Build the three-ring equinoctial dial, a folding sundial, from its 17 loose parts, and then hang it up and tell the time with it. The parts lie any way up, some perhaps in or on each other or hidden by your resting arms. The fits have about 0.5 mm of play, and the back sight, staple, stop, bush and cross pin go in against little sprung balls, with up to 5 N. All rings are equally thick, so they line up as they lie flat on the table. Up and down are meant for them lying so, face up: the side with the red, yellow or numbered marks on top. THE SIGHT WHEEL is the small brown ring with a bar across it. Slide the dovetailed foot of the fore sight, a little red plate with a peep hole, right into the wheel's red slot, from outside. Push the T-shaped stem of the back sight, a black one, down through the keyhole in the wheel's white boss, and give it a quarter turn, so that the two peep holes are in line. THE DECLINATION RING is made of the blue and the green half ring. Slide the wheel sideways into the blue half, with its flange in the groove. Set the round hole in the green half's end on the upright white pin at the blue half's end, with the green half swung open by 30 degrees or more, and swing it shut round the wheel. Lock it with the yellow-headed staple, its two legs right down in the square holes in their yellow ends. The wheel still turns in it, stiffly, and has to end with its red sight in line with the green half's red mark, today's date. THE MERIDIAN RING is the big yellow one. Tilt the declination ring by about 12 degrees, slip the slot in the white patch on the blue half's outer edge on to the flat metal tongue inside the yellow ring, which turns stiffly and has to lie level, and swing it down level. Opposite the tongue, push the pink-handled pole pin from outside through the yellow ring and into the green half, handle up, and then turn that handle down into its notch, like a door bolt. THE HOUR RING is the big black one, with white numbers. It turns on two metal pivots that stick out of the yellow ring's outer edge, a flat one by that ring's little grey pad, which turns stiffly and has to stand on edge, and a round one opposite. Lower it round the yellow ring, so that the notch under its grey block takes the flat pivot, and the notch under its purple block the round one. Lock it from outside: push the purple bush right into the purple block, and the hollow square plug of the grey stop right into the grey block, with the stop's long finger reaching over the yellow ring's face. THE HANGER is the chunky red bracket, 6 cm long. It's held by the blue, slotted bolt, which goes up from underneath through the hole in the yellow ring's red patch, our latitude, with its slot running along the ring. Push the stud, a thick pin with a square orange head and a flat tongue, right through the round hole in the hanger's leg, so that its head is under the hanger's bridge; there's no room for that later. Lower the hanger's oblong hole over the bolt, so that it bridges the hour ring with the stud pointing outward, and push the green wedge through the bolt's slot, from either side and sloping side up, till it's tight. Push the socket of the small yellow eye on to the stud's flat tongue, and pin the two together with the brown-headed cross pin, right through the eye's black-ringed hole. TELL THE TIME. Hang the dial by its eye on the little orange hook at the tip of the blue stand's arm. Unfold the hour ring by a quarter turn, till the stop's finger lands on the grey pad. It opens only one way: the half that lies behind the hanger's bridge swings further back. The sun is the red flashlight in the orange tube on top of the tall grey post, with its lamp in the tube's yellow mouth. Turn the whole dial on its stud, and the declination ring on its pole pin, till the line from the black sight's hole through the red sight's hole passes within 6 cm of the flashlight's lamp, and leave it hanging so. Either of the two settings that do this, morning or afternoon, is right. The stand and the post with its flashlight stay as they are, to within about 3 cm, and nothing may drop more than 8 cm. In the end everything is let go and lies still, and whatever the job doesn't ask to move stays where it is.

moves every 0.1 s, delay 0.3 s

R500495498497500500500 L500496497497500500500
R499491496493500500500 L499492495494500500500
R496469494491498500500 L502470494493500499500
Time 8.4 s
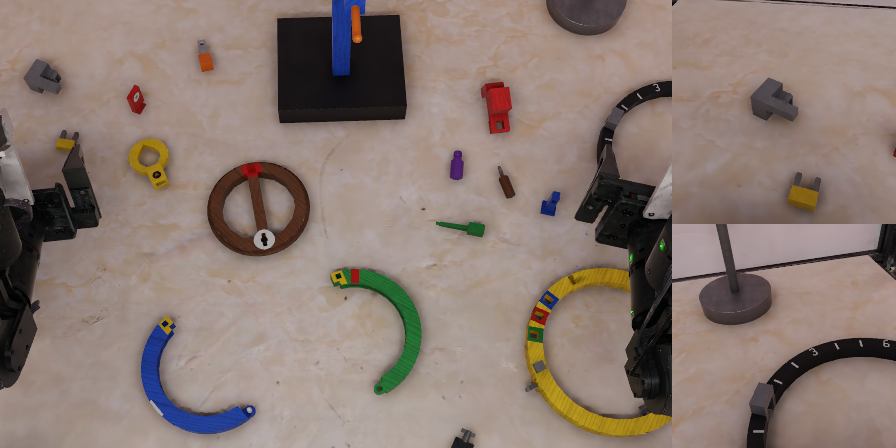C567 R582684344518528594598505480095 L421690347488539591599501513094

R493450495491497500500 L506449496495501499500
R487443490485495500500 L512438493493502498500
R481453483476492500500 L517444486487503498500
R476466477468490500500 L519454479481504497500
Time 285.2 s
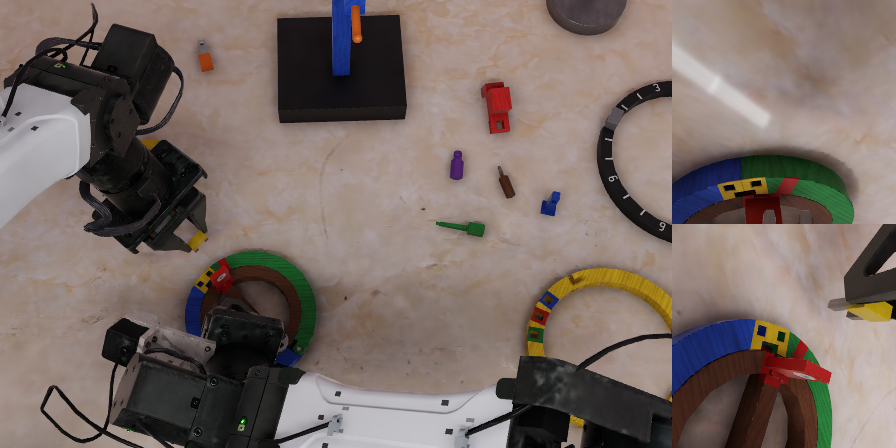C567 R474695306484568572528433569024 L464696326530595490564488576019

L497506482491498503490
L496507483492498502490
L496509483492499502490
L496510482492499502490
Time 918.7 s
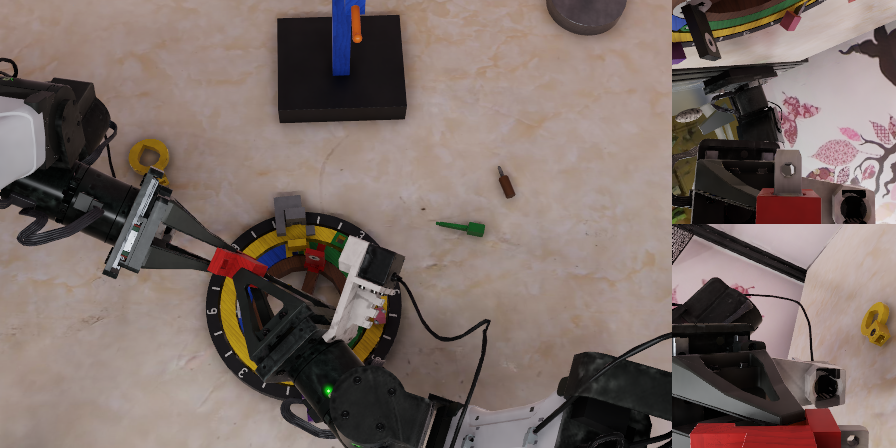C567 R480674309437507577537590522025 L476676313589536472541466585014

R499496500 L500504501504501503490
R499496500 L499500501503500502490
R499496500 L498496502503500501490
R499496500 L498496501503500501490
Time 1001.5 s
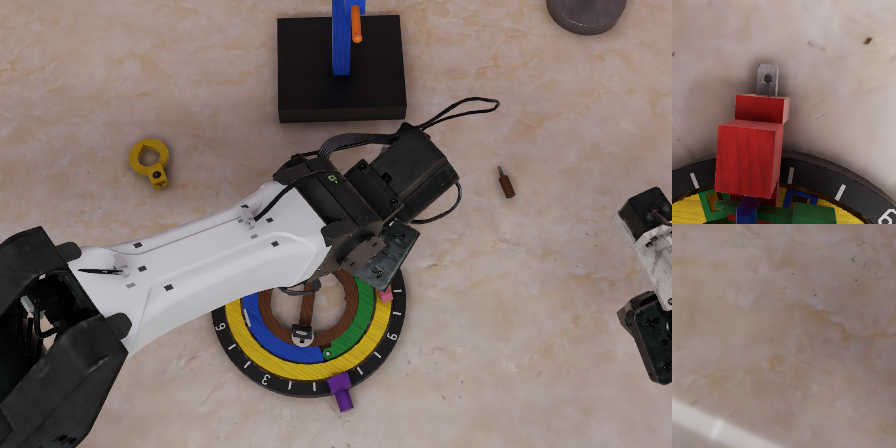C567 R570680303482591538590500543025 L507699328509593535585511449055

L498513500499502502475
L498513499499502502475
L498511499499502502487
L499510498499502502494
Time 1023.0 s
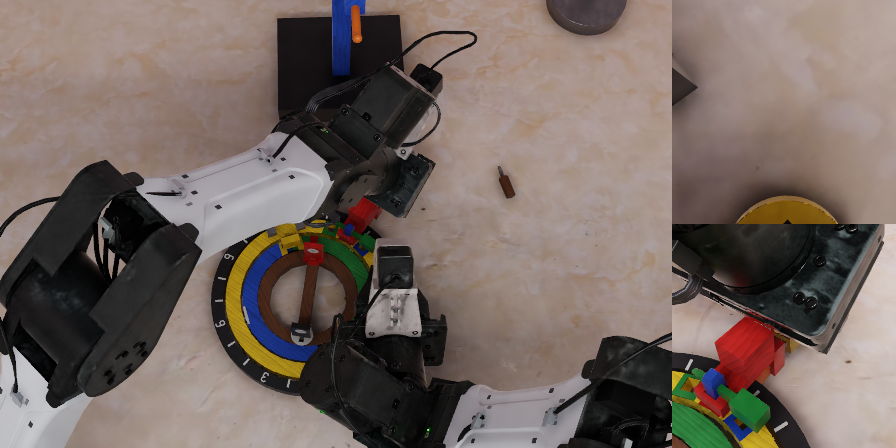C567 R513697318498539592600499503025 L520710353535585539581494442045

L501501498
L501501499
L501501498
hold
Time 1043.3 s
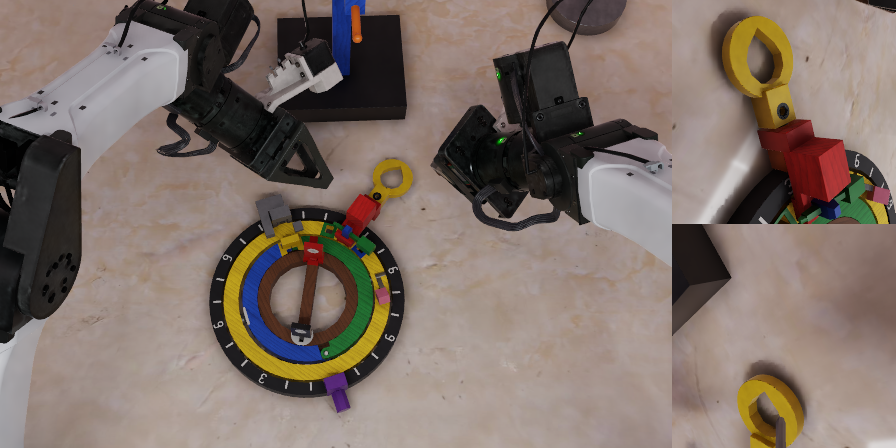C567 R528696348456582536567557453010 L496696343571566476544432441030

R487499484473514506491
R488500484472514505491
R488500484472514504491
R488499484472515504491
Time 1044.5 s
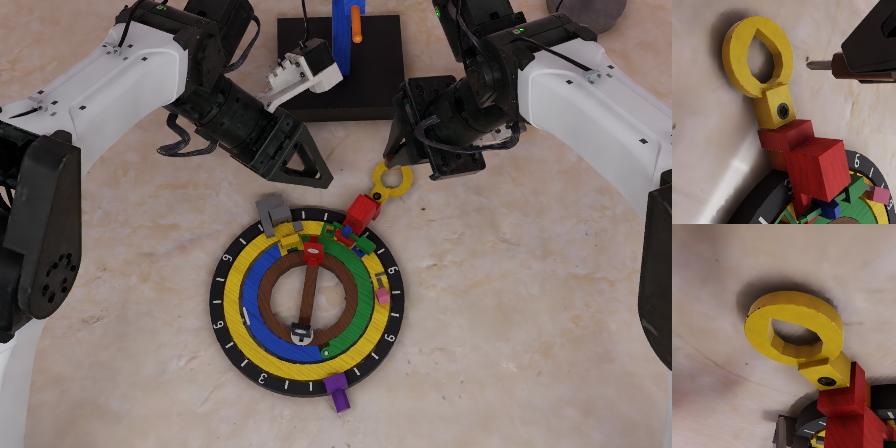C567 R515693348450587503528519406010 L496696343571566476544432441030

R499510485488503499491
R500510487491502500491
R501510488492501500491
R501508488494500500491
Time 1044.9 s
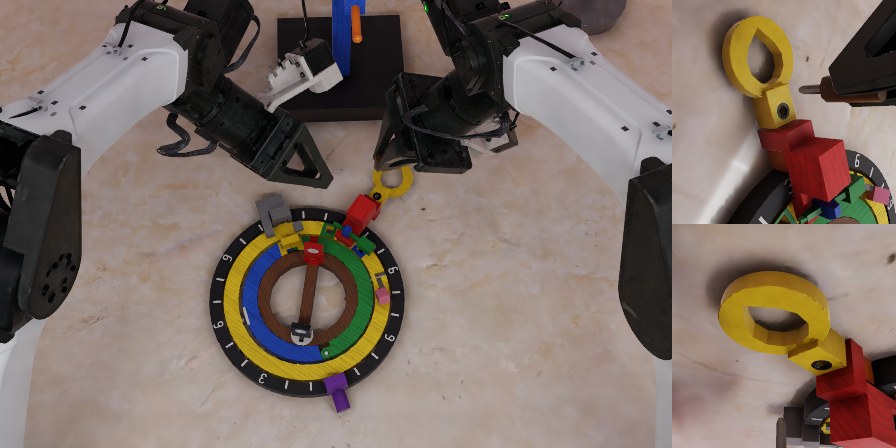C567 R512694348449586497520508402010 L496696343571566476544432441030

R501511488494500500491
R501514487494499499491
R501512488494499500491
R501510488494499500491
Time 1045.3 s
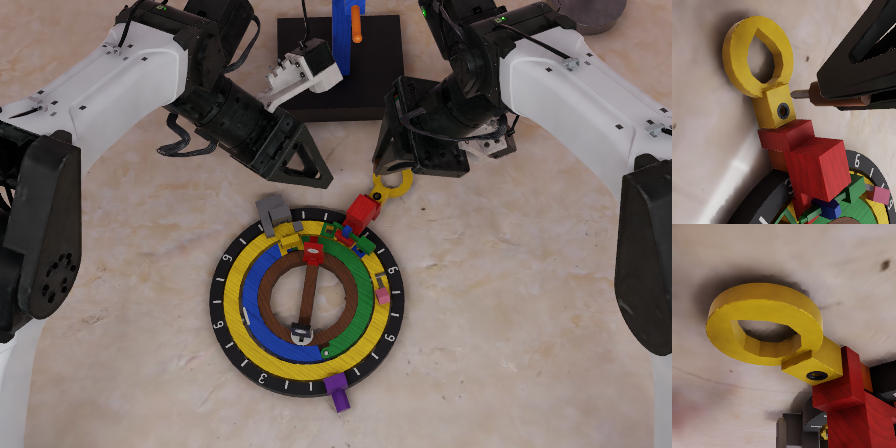C567 R512695347449586495518505402010 L496696343571566476544432441030

R502507489494500500491
R502506489494500500491
R502505489494499500491
R502505489495500499491
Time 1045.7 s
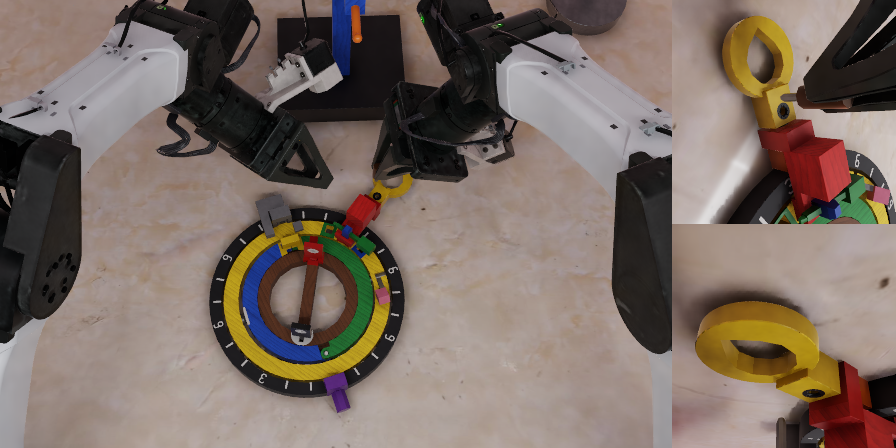C567 R512698347449586495518505402010 L496696343571566476544432441030

R502503491496500499491
R502502494497500499491
R500499497
R500498499
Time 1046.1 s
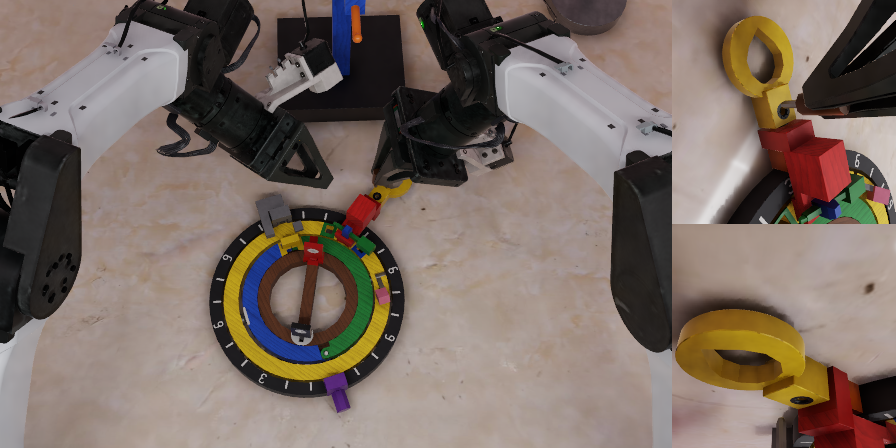C567 R512699346449586493518502402010 L496696343571566476544432441030

hold
R499498501
R499498502
R499498502
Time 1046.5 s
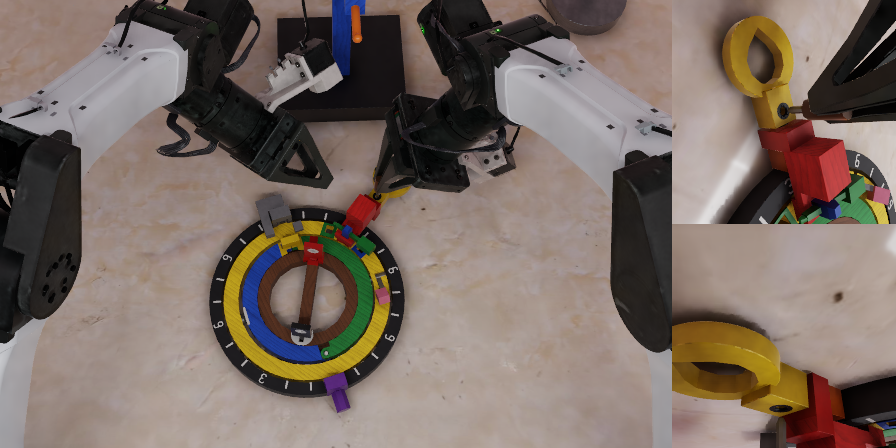C567 R513699344450586490518499402010 L496696343571566476544432441030

R499498502
R499498502
R499498502
R499498502
R500499502
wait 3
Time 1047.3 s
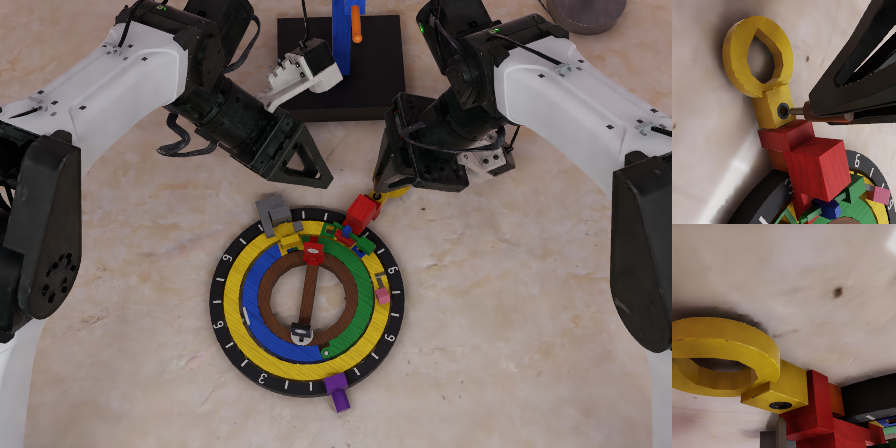C567 R512699344449586490518499402010 L496696343571566476544432441030

R500501501
R500502501
R500503501
R500504500
R500504501
R500504500
R500504500
R501504500
R501504500
R501504499
R501504499
R501504498
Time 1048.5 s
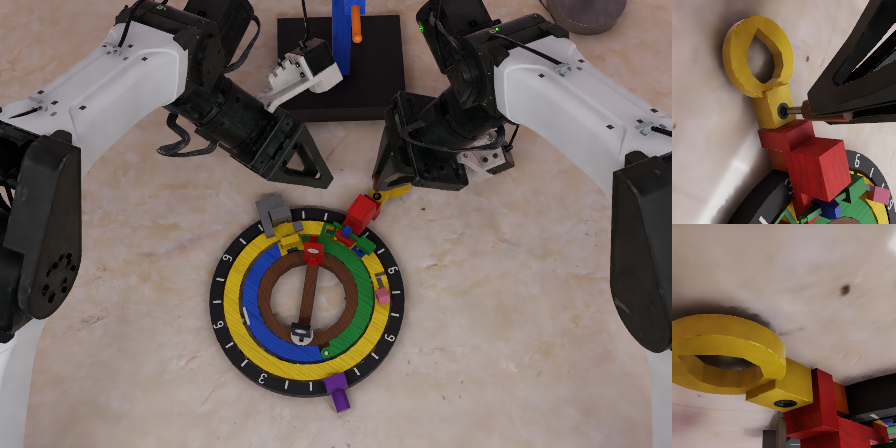C567 R512699344449586491518500402010 L496696343571566476544432441030

R501504498
R501503499
hold
hold
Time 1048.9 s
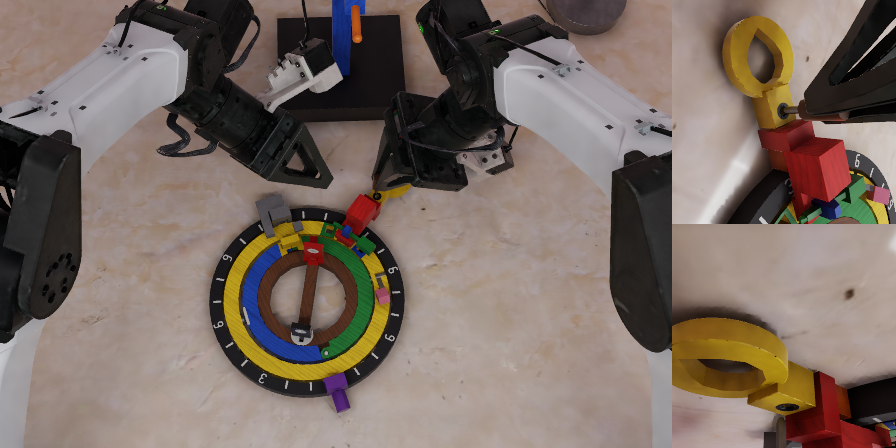C567 R512700344449586491518500402010 L496696343571566476544432441030

hold
hold
R500499500
R500499499
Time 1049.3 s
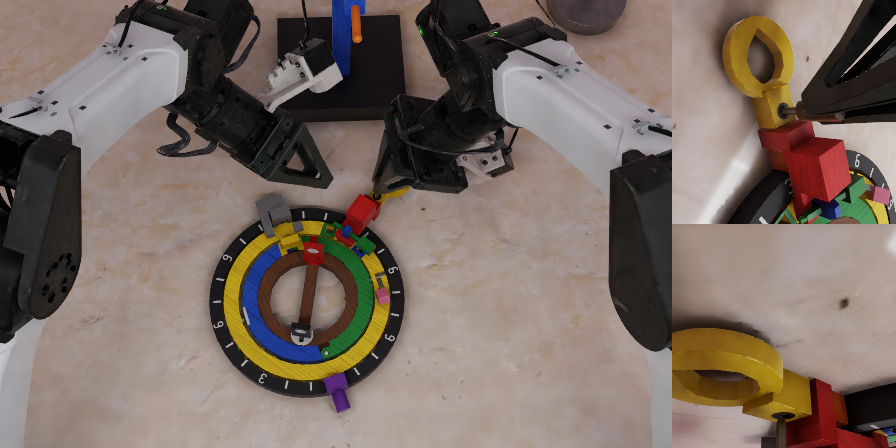C567 R512700344449586490518499402010 L496696343571566476544432441030

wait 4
R500499500
R500500500
hold
R500501501
hold
R499501501
R500502500
R500503500499499500491
R500503500
R500502500
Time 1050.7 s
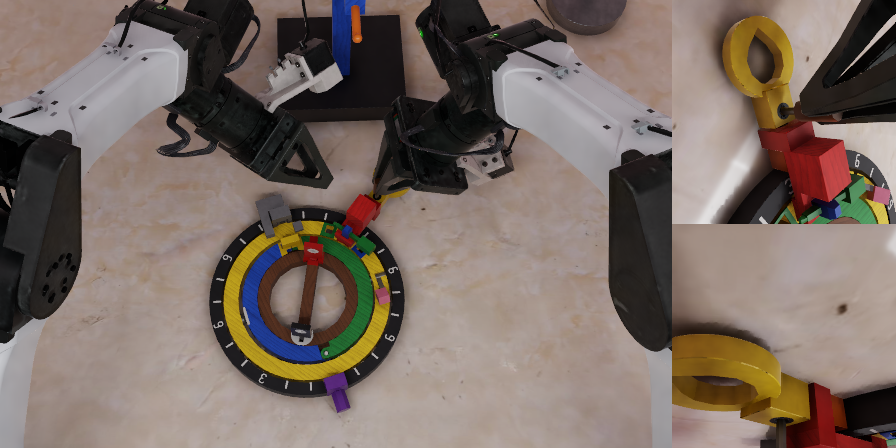C567 R512701344449586490518499402010 L496696343571566476544432441030

hold
hold
hold
hold
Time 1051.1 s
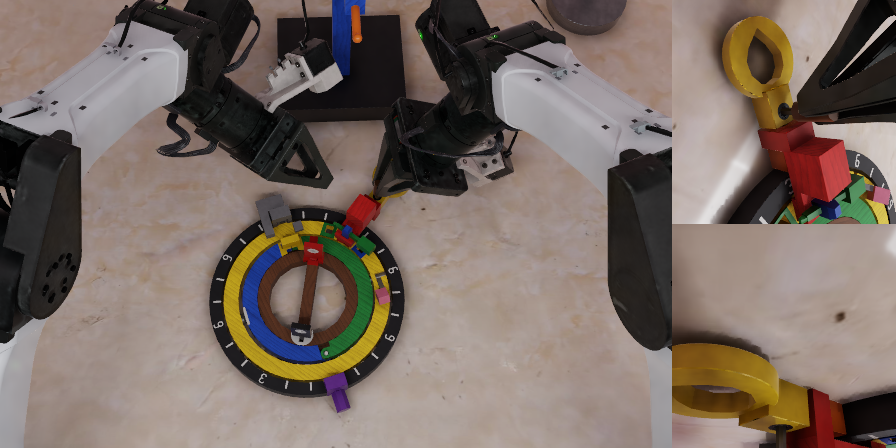C567 R513701344450586490518499402010 L496696343571566476544432441030

hold
R499498501
R499498501
hold
hold
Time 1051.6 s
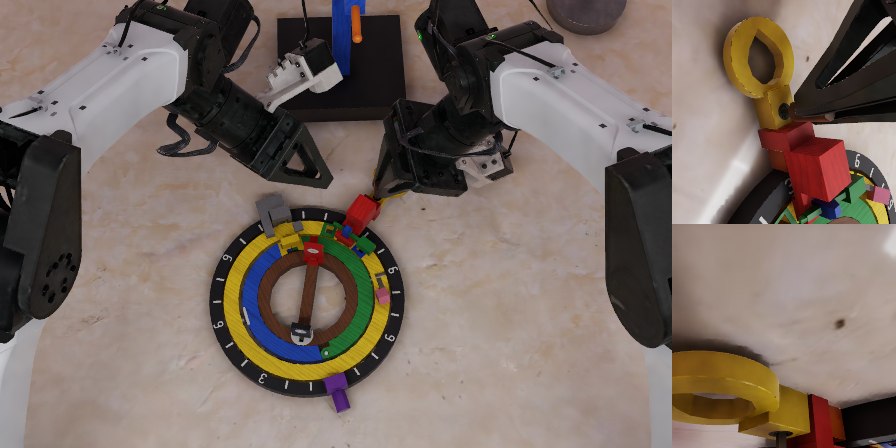C567 R513702344450586489518498402010 L496696343571566476544432441030

hold
R500502500
R500504501501500500491
R500506501
R500508501
R501510500
R502512499
R503512498500500498491
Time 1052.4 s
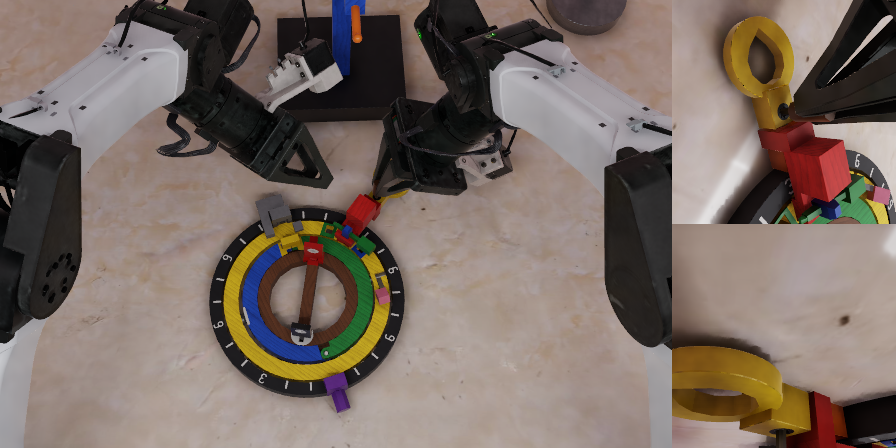C567 R512702344450586489519498402010 L496696343571566476544432441030

R504513497
R505514496499500497491
R507515496499500496491
R507516495498500495491
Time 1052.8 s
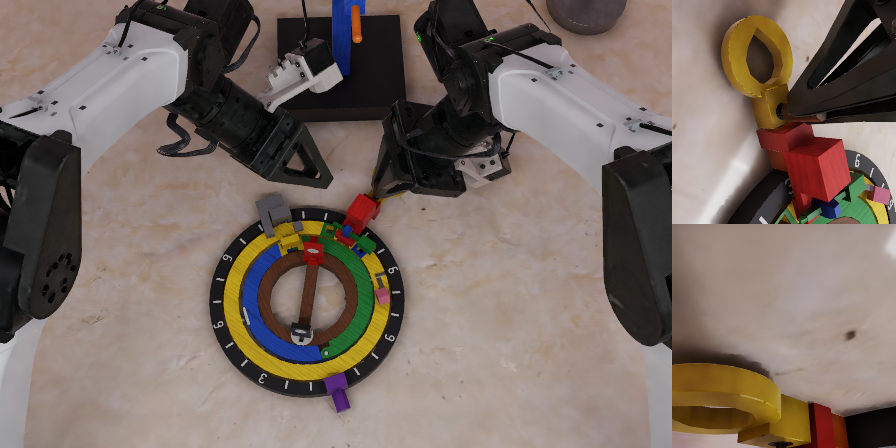C567 R512703344449586489519499402010 L496696343571566476544432441030

R508516495498500495491
R508515494498500495491
R508515494498500495491
R505511496499501497491
